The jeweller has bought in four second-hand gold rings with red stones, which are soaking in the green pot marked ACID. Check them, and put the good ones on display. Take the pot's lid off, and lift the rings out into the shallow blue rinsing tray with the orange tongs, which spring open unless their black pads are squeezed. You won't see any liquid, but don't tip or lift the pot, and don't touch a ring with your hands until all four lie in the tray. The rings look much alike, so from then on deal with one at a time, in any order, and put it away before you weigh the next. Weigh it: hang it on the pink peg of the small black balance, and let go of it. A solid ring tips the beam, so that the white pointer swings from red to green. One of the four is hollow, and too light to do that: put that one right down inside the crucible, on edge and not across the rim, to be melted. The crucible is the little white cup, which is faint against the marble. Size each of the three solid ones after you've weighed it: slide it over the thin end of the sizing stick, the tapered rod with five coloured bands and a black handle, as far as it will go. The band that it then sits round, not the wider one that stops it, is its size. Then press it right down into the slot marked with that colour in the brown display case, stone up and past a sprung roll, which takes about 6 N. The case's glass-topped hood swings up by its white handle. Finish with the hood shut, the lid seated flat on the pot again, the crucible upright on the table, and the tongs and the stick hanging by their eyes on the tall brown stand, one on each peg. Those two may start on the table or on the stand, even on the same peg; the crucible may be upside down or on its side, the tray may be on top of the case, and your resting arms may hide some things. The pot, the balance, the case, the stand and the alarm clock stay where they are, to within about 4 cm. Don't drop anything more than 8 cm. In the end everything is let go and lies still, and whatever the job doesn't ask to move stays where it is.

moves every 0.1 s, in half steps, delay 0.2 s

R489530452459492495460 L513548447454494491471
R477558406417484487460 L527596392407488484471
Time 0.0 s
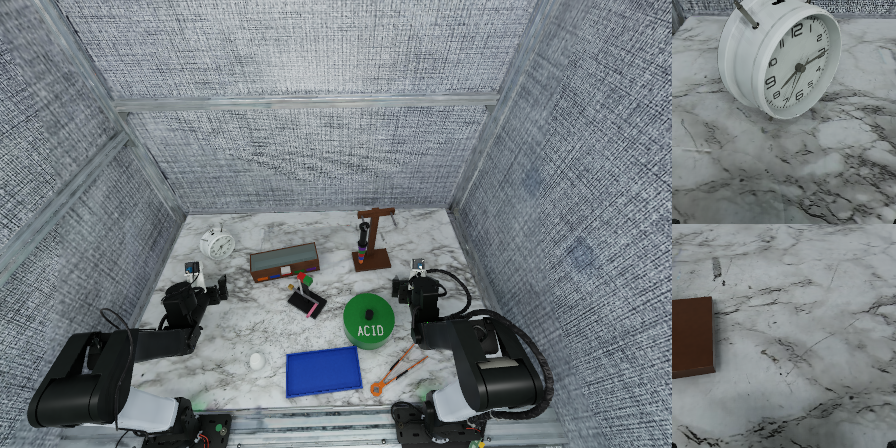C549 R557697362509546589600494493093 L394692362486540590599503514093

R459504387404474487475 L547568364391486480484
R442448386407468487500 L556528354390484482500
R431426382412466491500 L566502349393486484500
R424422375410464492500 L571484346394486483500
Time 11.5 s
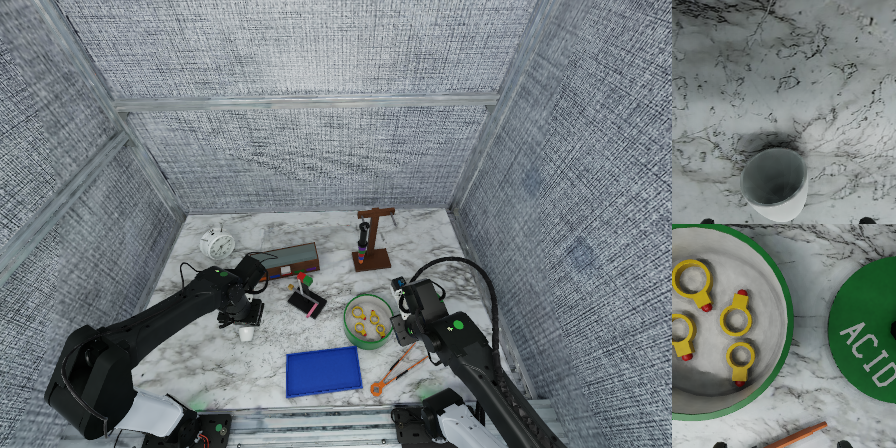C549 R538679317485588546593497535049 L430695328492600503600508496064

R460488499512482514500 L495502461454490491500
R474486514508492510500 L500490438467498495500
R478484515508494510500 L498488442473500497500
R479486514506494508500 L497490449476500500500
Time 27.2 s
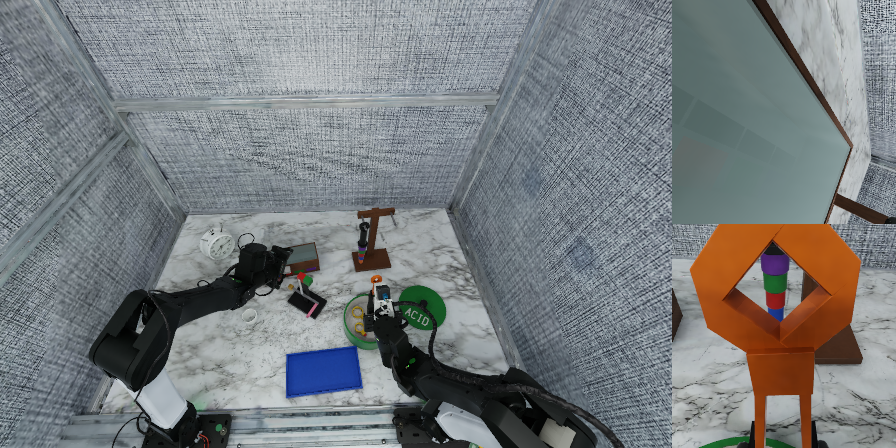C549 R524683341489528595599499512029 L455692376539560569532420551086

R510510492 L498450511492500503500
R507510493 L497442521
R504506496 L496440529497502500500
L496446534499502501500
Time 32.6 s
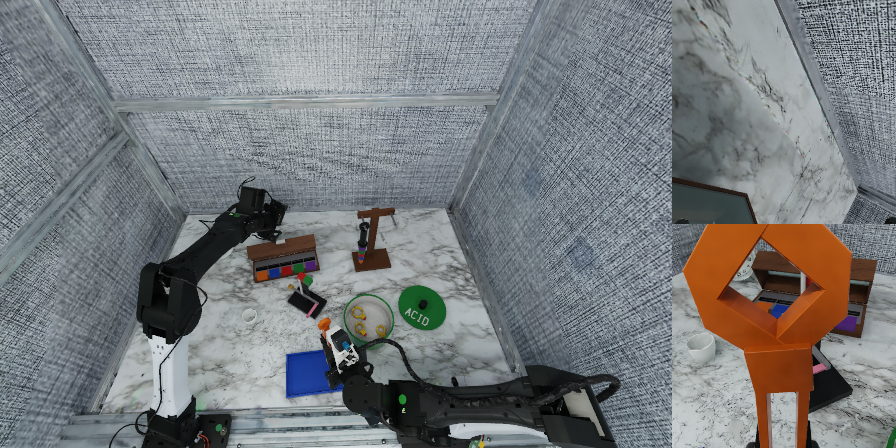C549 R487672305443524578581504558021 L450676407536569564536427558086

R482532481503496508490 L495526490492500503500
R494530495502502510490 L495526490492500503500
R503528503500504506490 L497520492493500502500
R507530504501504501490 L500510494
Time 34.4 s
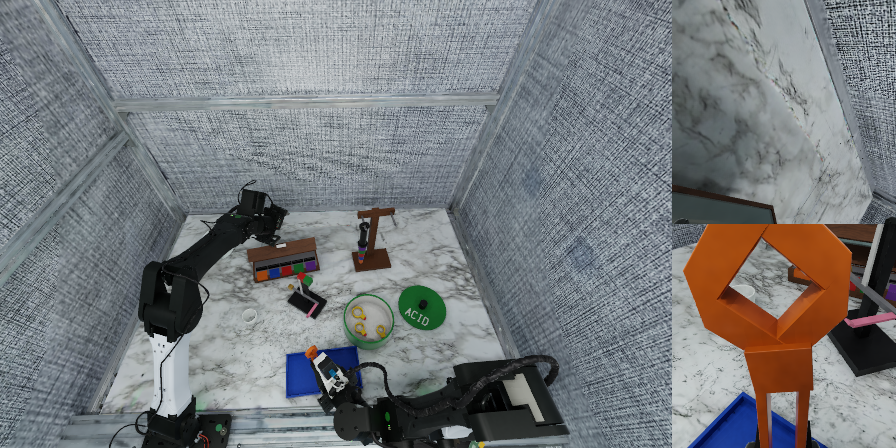C549 R482686297436526573575500566021 L449681406534573560538431562086

L503490503
L501490501
L501490501
L501490501
L501490501
L501490501
L501490501
L501490501
L501492501
L501490501
L501492501
R500500500501500499514 L498470487500504503500
L493450472496506507500
L490426467507516517500
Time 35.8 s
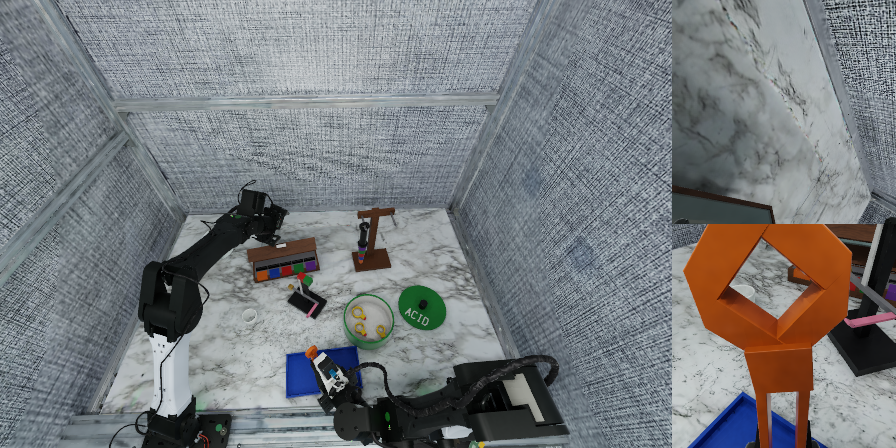C549 R482686297436526573575500566021 L449680406534572560537431562086

R499500501500500500491 L486408468517526526500
R513490504498504487490 L482412451527528533500
R526478507497508476493 L479426433530528535500
R542448519488526489500 L485460397513504509500
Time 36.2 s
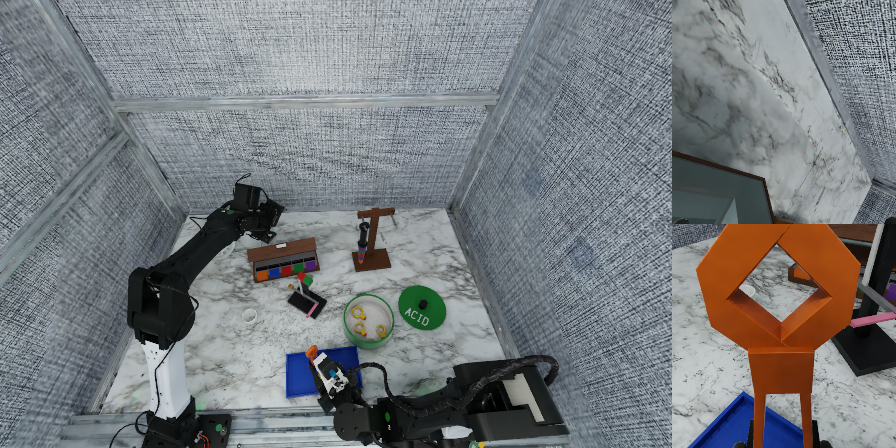C549 R482687297437526573575500566029 L448669402534571561544430556086

R554432530482542502500 L494482384500482479500
R595444547481568512500 L502506405492472464500
R628454561481588518500 L508518432491470459500
R657458571494598516500 L513536485494482476500
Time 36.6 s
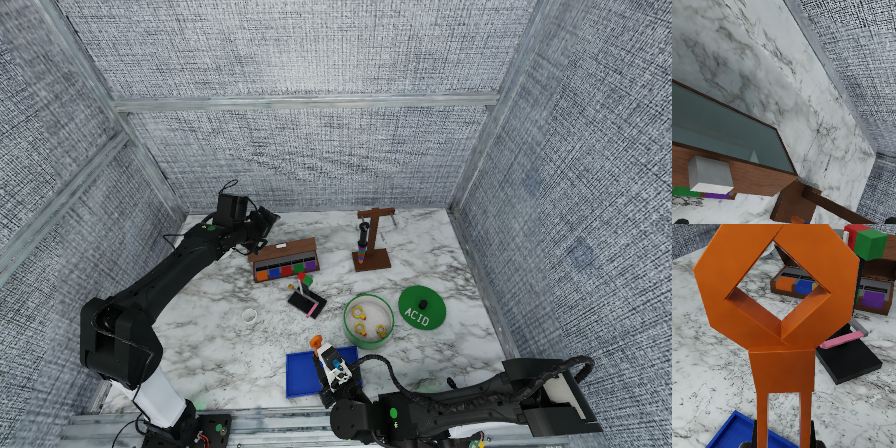C549 R486675299444529578582507556027 L446661383535568564547428551086

R671450573505600512500 L519556515495494493500
R682450575520598502500 L517544526
R684450571529594489500 L510542522
R656470560528580474500 L502534515
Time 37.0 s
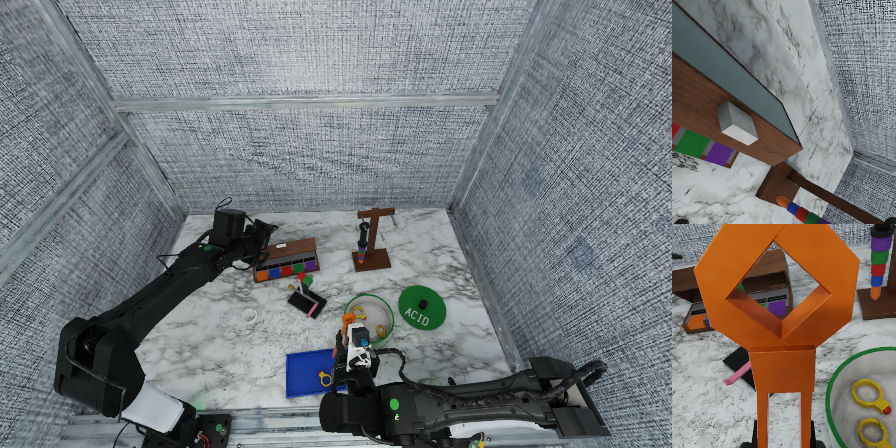C549 R503668308479530593597521515027 L447664376538566565534425556086

R627480550525564466500 L499528513
R578510533518540471500 L501530511
R542532522512520478500 L499532510495498503500
R525548509506506476500 L499530510495498503500
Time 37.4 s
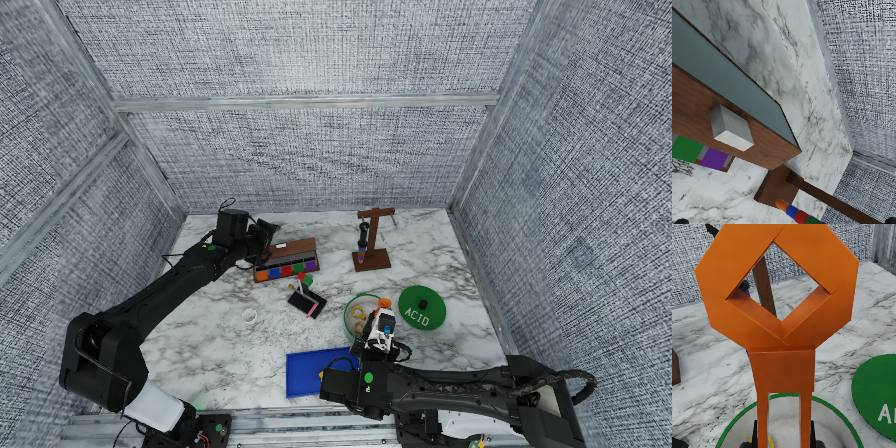C549 R522667318521522595596514476027 L448665378538565566535424555086

R526560501501502472500 L497518506
R520538502501502474500 L497506503
R516512503503502481500
R513492504505502488500
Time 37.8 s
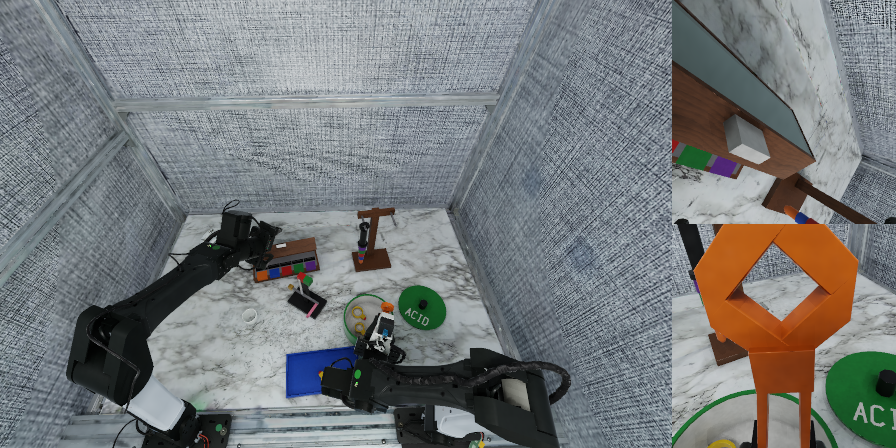C549 R525677319527519594596505471027 L448669379537567564535426557086

R516488503505502488500
R517486502505502488500
R517486502504502487500
R516488501504500487500
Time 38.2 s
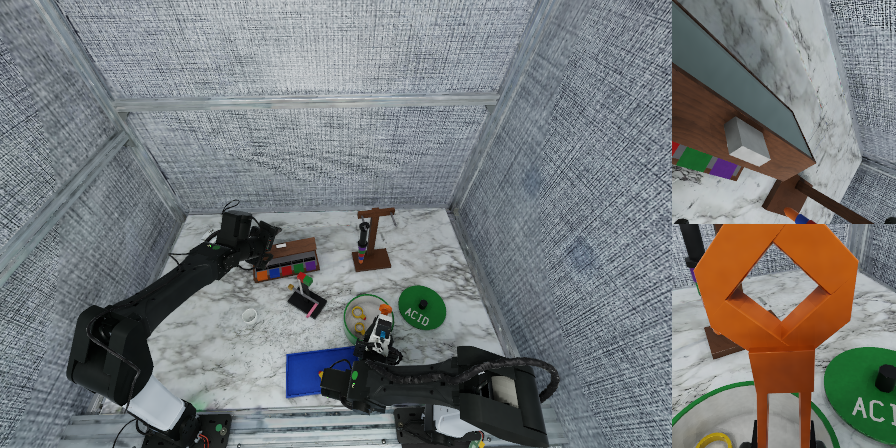C549 R525679319528519594596505471027 L448669379537567564535426557086

R513492501502500489500
R508494500501500490500
R506496500
hold
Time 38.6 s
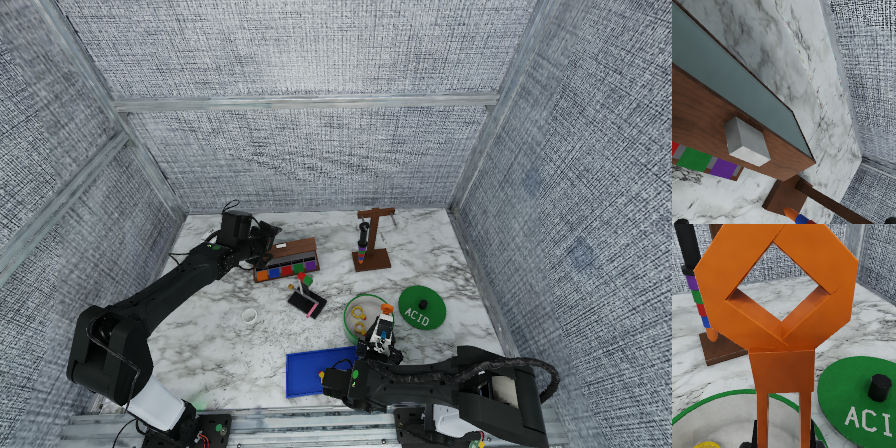C549 R527678320529516594596502470027 L448669379537567564535426557086

hold
hold
hold
R496510502502500504500 L506504514503500500500
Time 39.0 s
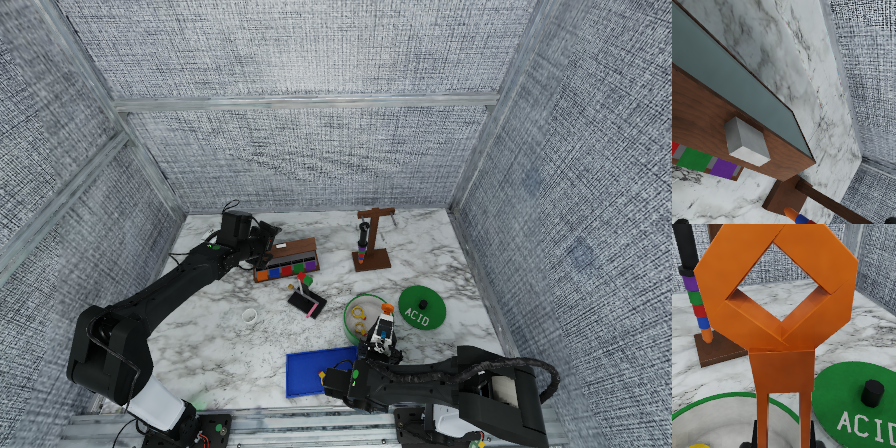C549 R528677319529515594596499470027 L448669379537567564535426557086

R496522502503502508500 L511512526
R496528502503502505500 L517522534
R499534501 L521528540
R500530500500500503500 L523526537
R503528500500500500500 L523520537
R500520500 L520516537503502500500
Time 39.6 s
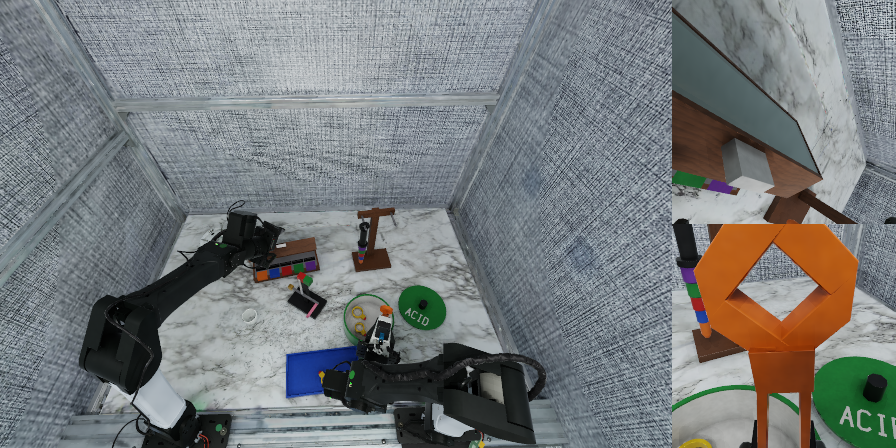C549 R527680320530515594595498470027 L450674383536568564535427558086

R500516500 L519516536
R500514500 L510506536499502501500
R500514500 L503500535
R500514500 L498500536495502503500
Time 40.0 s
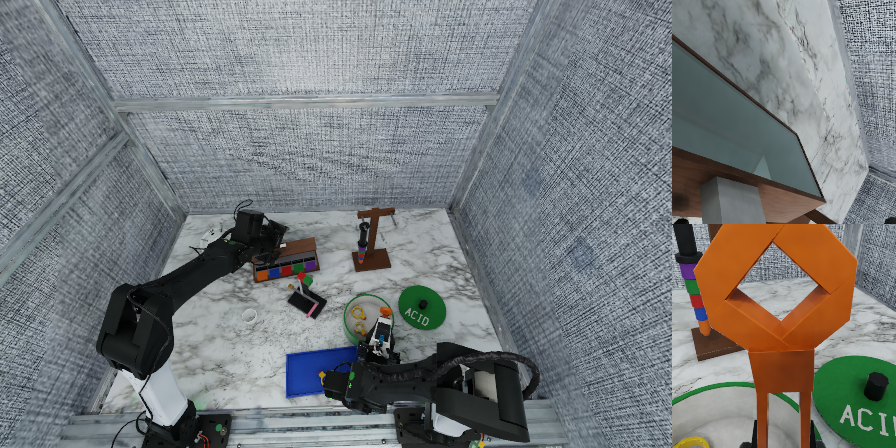C549 R527682320530514595595498470027 L452678387536568564536427558086

R501514499 L495508530492504506500
R501514499 L489510539492504506500
R501514499 L487514542489504506500
R503512497495502503500 L485518543490504505500
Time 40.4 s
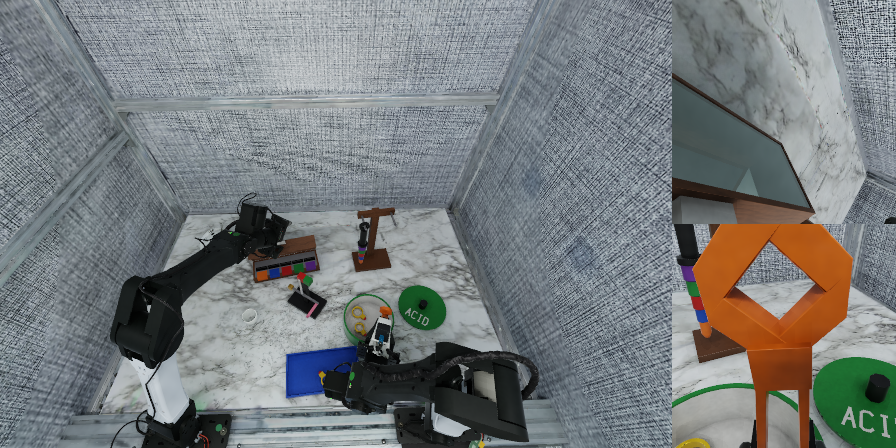C549 R527682320529513595596498471027 L453677393536569563536428559086

R503512497495502503500 L485522543490504505500
R503512497493502502500 L488520540495504503500
R503512497493502502500 L487516542
R503510497493502502500 L490514526
